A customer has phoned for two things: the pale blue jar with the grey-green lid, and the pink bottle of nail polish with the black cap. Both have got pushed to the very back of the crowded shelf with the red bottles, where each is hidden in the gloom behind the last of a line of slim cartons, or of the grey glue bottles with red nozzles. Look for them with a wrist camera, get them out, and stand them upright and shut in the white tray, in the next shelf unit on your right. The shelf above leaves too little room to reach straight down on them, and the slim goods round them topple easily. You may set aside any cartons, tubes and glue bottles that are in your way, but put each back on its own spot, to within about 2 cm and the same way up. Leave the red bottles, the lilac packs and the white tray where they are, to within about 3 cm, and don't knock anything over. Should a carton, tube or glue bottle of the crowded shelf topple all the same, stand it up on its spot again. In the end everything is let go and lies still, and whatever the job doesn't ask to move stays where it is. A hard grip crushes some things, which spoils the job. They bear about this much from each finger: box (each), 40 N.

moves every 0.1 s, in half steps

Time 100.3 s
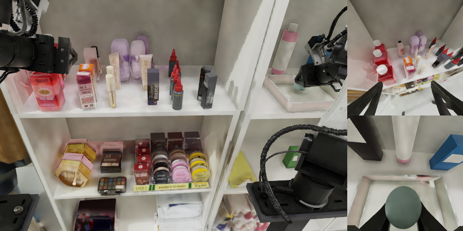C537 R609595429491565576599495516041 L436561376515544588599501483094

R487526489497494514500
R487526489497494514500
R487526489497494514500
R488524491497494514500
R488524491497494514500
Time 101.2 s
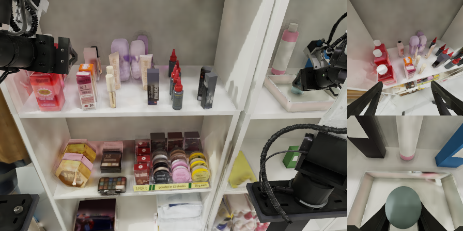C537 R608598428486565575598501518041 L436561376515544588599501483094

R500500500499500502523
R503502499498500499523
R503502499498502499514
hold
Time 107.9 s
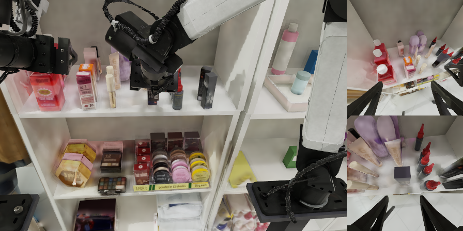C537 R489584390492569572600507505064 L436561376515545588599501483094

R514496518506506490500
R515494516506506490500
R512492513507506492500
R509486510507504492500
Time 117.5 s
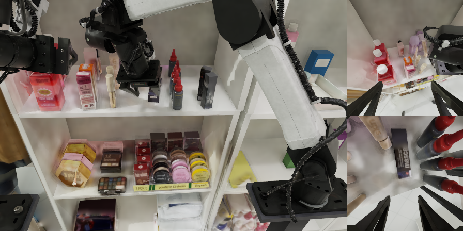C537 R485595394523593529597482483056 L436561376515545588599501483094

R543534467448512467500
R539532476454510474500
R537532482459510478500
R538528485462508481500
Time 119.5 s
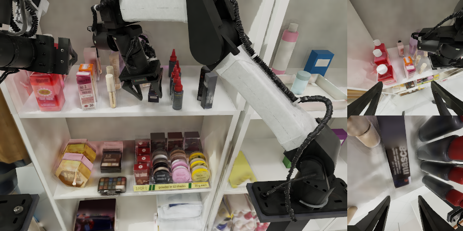C537 R487599397530595506594472482056 L436561376515545588599501483094

R503496497
R503496497
R503496497
R505498498
R505498498
R505498498
R505498498
R505498498
R505498498
R503500510499502502500
R502502522499504504500
R499504532496506509500
R501510537493510512500
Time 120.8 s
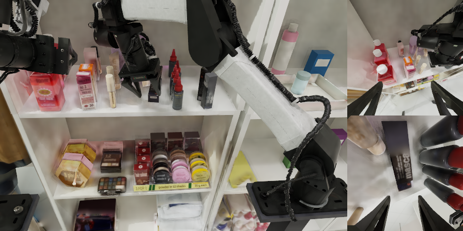C537 R486599400527596507595474481056 L436561376515545588599501483094

R502510535490508515500
R496508533490506520500
R497496518490502520500
R498486510493500519500
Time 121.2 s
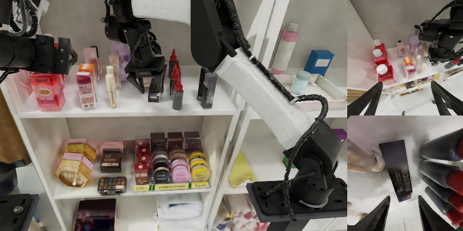C537 R488600406521598502595480478056 L436561376515545588599501483094

R496500511495498519500
R493510512497498518500
R485508522500500522500
R474502535509500527500
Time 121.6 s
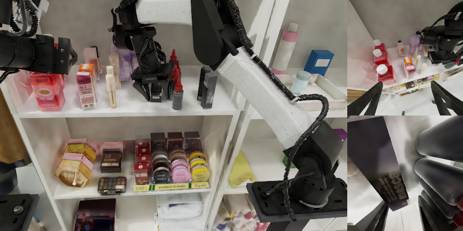C537 R492604403523597492595476481056 L436561376515545588599501483094

R471500536512500526500
R472500539512502524500
R473500537514502520500
R473500537516502521500
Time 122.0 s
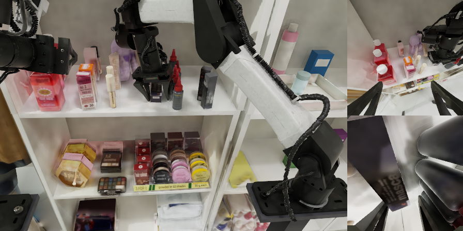C537 R492604403521597490596478481056 L436561376515545588599501483094

R473500537516502519500
R473500537516502519500
R473500537514502518495
R473500537516504519495
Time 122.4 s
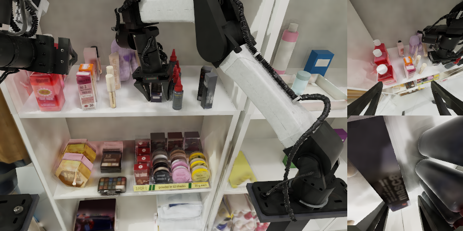C537 R492605403520598491596479481053 L436561376515545588599501483094

R473498537515502516491
R474498535516502515491
R473498530514502514491
R474496522513500511491
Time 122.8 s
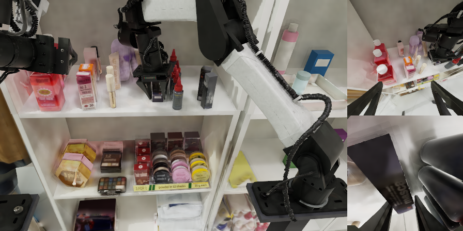C537 R491605406516599494596483479041 L436561376515545588599501483094

R480494514510500508491
R483494511506500507491
R486496508505500504491
R492496503503500503491
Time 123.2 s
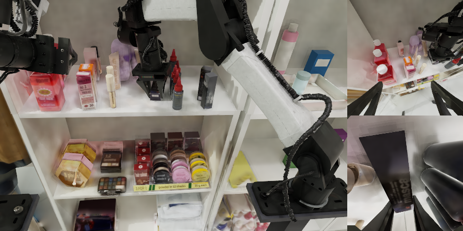C537 R490605407514599495597486479034 L436561376515545588599501483094

R492496505503500503495
R494496504503500503495
R497474503506502500495
R497452501510502495506
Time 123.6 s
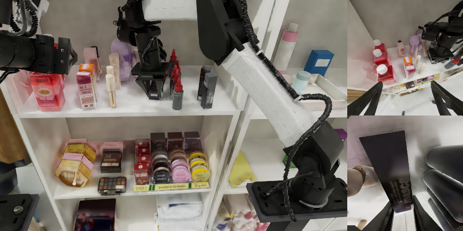C537 R489605408512599498597488478034 L436561376515545588599501483094

R504454489509500486500
R509460476507498477500
R514468458504496472500
R512470453505496470500
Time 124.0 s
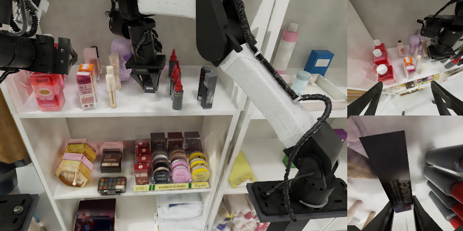C537 R486599408514599505597488478034 L436561376515545588599501483094

R518486458500496472500
R524494464497498475500
R533504470492498476500
R537510471490498475500
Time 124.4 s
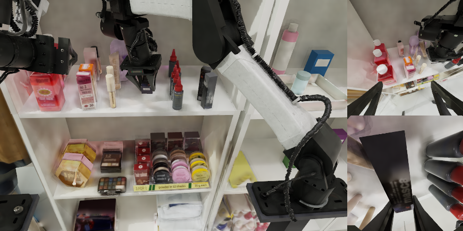C537 R484598405517598508597485479034 L436561376515545588599501483094

R536510473492498477500
R533510474492498477500
R532512474491498479500
R531510475491498479500
R531510475491498479500
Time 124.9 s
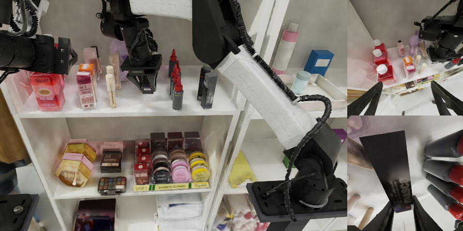C537 R485598405519598507596483480034 L436561376515545588599501483094

R531510475491498479500
R528510477492500482500
R522512481493500484500
R518512487494500489500
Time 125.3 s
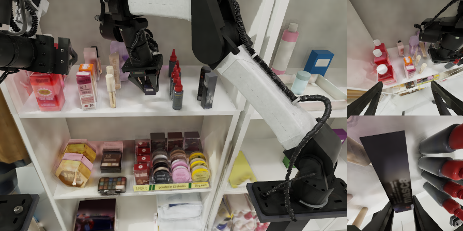C537 R487597403523597506596478480034 L436561376515545588599501483094

R514514491495500492500
R511512494494500493500
R508508495495500496500
R508504497
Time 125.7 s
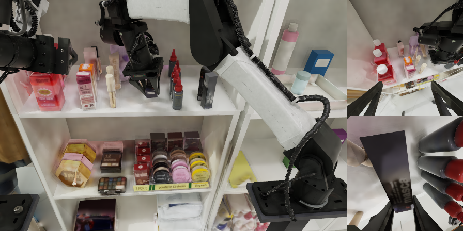C537 R488599402526596505595476481034 L436561376515545588599501483094

R506498496
R506496496
R506496496
R505494498
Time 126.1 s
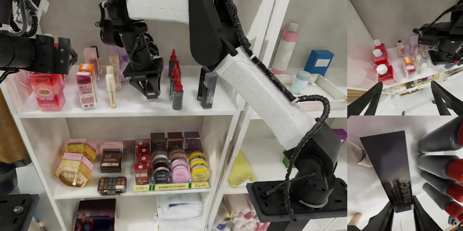C537 R488600402526596505595475481034 L436561376515545588599501483094

R503494497
R503492499
R503494497
R503492499
R501492496
R501492496
R501492498
R492480486507504505500
R482466474514508508500
R464466454513512518500
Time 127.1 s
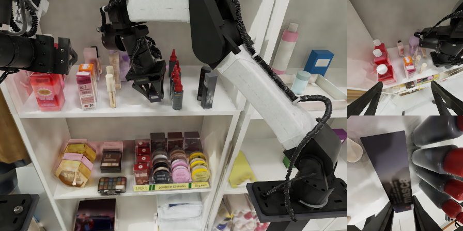C537 R491601399530595501594471481034 L436561376515545588599501483094

R435466445516512532500
R426474459516510536500
R420488469513506546500
R419498477510504551500
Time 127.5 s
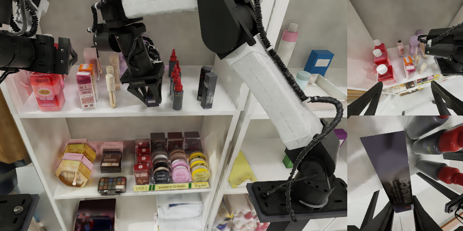C537 R490596387529596500594472479034 L436561376515545588599501483094

R432500504505506553500
R434494533506508558500
R437514553504510551500
R451536561499510540500
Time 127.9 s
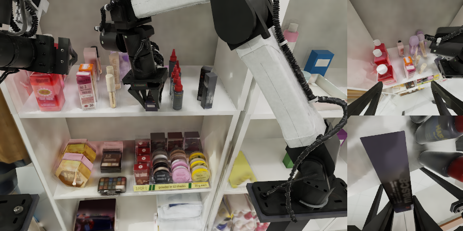C537 R489598384517598494595482476034 L436561376515545588599501483094

R451530571505508536500
R445522575511506534500
R445522571513506533500
R443522570514506531500
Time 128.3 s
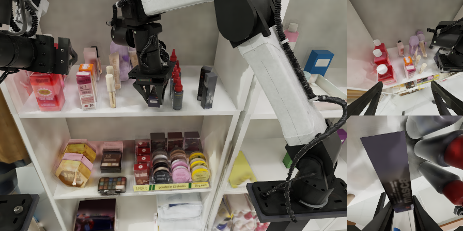C537 R491598390511599492595487472034 L436561376515545588599501483094

R447534544510502523500
R451542522508498518500
R450544513507496516500
R451540516506496517500
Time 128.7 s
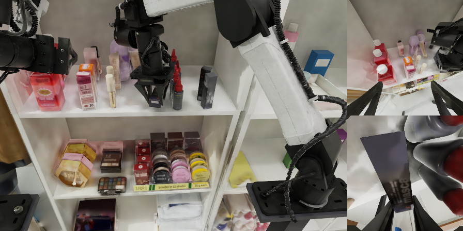C537 R491600391511599491595486471034 L436561376515545588599501483094

R448536519508496518500
R450536519508496518500
R450536519508496518500
R449534521508496518500
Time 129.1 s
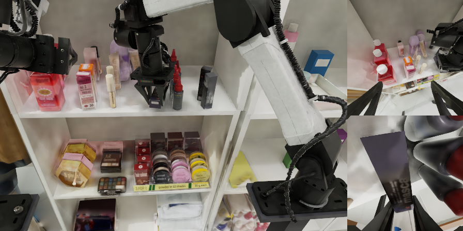C537 R491600390511599491595486471034 L436561376515545588599501483094

R449534521508498518500
R451530522510498519500
R457518524511498517500
R465508523511500515521
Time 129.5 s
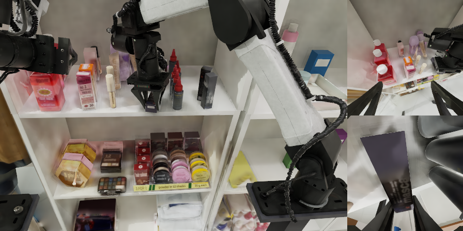C537 R488604391509599491596489472038 L436561376515545588599501483094

R472504522510500512521
R481502516507500509512
R489502511504500506500
R496500505
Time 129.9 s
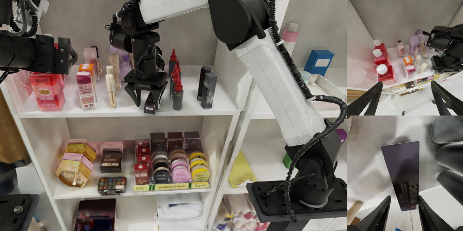C537 R485604393504600495596495472054 L436561376515545588599501483094

hold
R504498512501496503500
R507496522505494504500
R511496528504492506500
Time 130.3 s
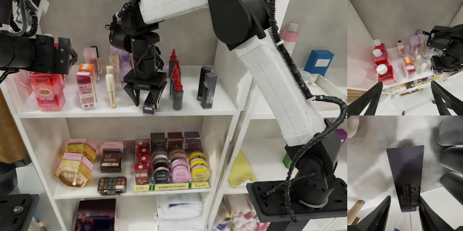C537 R485605393503600496597496475054 L436561376515545588599501483094

R509494527504494506500
R510492530506494507500
R510492530507492505500
R509492527507490505500
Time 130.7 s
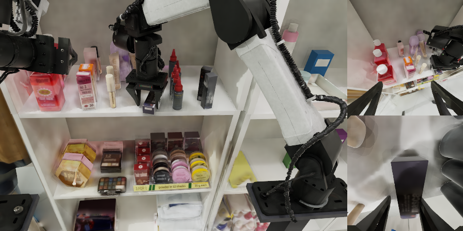C537 R485606396501600497598499479054 L436561376515545588599501483094

R508490524505492504500
R507490522505492504500
R505490521505492504500
R505490519505494504500
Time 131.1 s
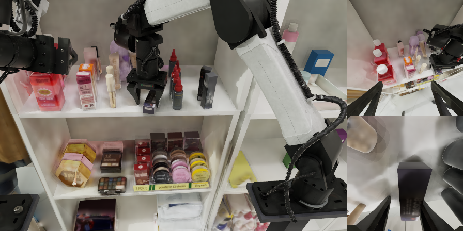C537 R485606398499600498599501484054 L436561376515545588599501483094

R504490517505496504500
R507490516
R508488514
R508488514
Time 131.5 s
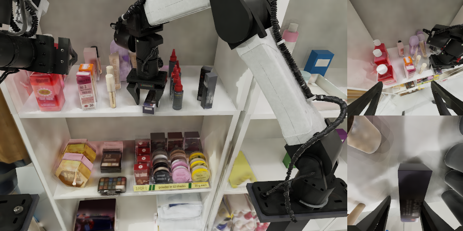C537 R485606398499600498599501487054 L436561376515545588599501483094

R508488512
R508488512
R506490511
R505490508
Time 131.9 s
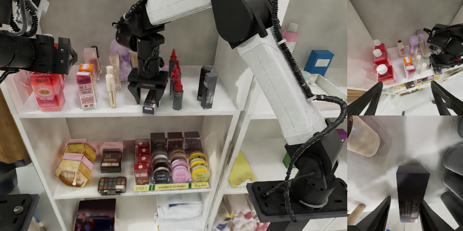C537 R485606399497600498599502486054 L436561376515545588599501483094

R503490508
R500490504
R501490503
R499490502
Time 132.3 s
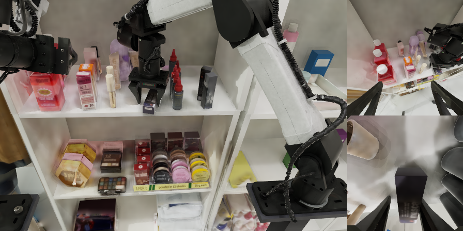C537 R485606400497600499599502485054 L436561376515545588599501483094

R499490502
R499490502
R497490501
R497492501
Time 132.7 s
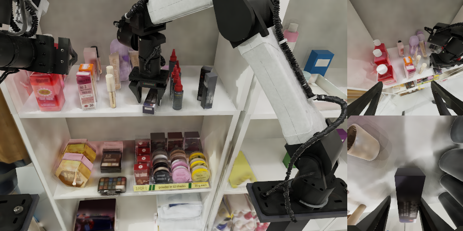C537 R486606400498600500599502485054 L436561376515545588599501483094

R498494499
R498496499
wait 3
R506500496500500500495
R516500493500500500495
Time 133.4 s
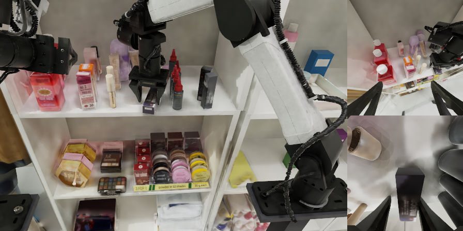C537 R486605400497600500599503485051 L436561376515545588599501483094

R516502493500500500491
R510504495500500500491
R503508503500500500491
R503512503500500500491
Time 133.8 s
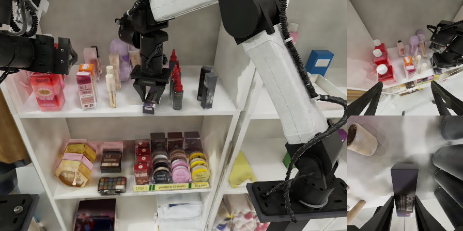C537 R487604399497600500599503485038 L436561376515545588599501483094

R503512503500500500491
R504512501500500500491
R504510501500500500491
R502510501498500499491
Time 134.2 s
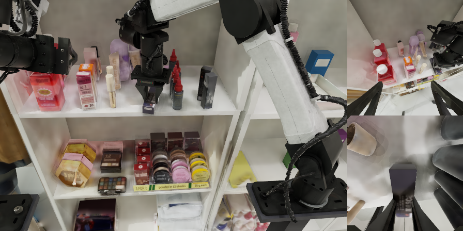C537 R487604399497600500599503486028 L436561376515545588599501483094

R502510501498500499491
R502510501498500499491
R502510501498500499495
R504510500498500499495
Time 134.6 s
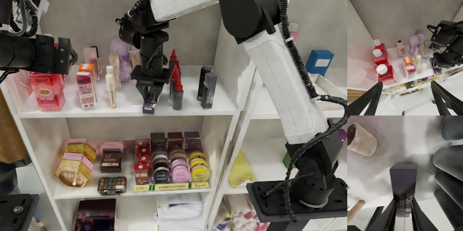C537 R487604399497600500599503486027 L436561376515545588599501483094

R501494496501500496495
R499480491507502494506
R492476486514500497500
R486474486520498497500
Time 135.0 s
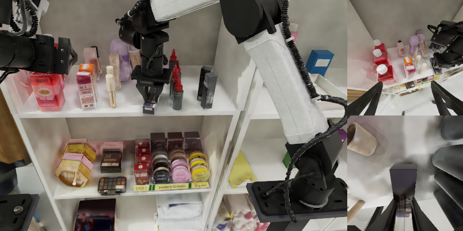C537 R488604398498600502599502486027 L436561376515545588599501483094

R484474485522498500500
R480472484516498502500
R483470483511498504500
R486470482509498504500
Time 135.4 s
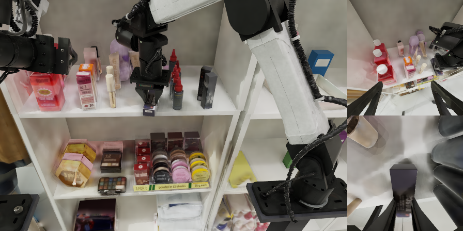C537 R488604397499600507599502488027 L436561376515545588599501483094

R486470480507498505500
R486470480507498505500
R485470484505498504500
R483470489505500504500
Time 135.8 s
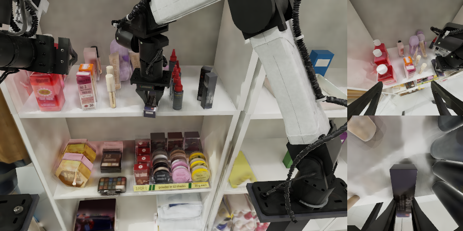C537 R488604395499600507599501489027 L436561376515545588599501483094

R482472491505500504500
R482470491505500504500
R484472492505500504500
R486472492505500504500
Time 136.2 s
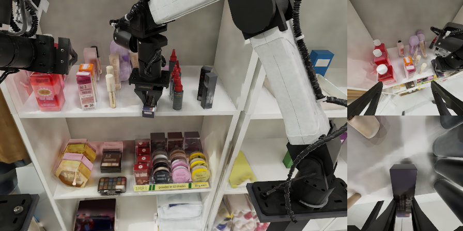C537 R487603394499600508599502490027 L436561376515545588599501483094

R490476498
R497484501
R501492503
R501498503
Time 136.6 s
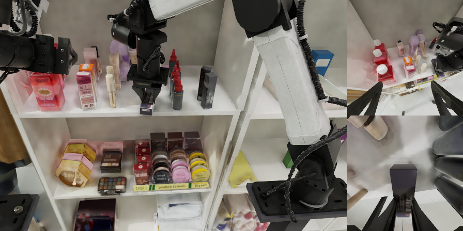C537 R486600394497599510599504489027 L436561376515545588599501483094

hold
hold
R505504498
R503504497
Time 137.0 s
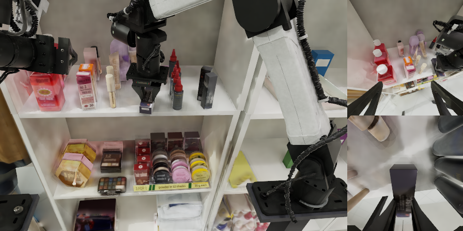C537 R485600394497599510599504489027 L436561376515545588599501483094

R503504499
R503504499
R502504501
R500504500
R499496504511498500500
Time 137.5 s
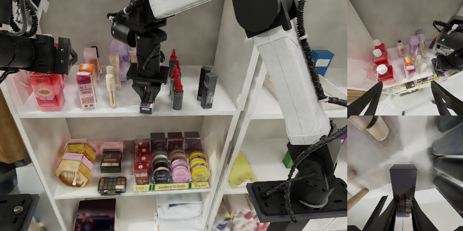C537 R486600394497599510599504489027 L436561376515545588599501483094

R495486507521496502500
R489474513535492503500
R482462519547488505500
R475456525553486507500
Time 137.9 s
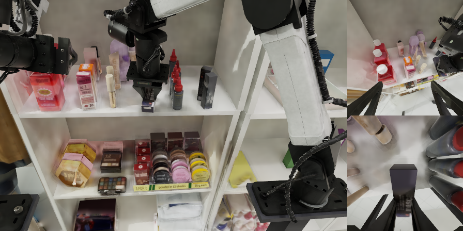C537 R486596394499597523600503493027 L436561376515545588599501483094

R475454527556486511500
R478458528557486509500
R478460530557488509500
R474460533558488510500
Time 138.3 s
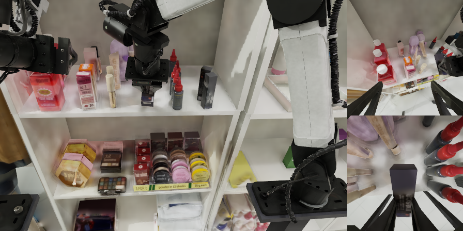C537 R485591395496590544600504501027 L436561376515545588599501483094

R474458535558488510500
R476458534560490510500
R476454536560492510500
R474454533562494511500
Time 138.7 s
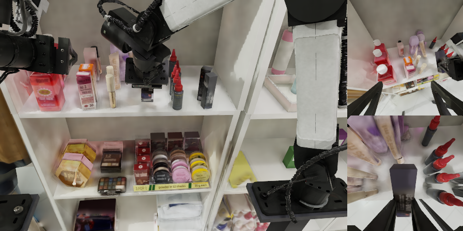C537 R485589396493579561600503507027 L436561376515545588599501483094

R474452533562494511500
R478460530562496511500
R478466528563498509500
R482478525559500508500
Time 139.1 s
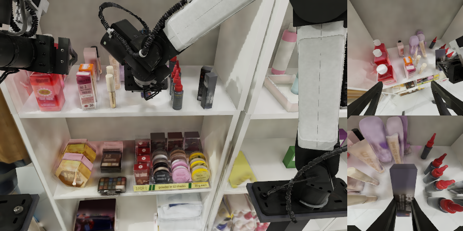C537 R484588398492563577599500511027 L436561376515545588599501483094

R481488521558502505500
R485492518554504506500
R489500513552506505500
R493502508547508505500
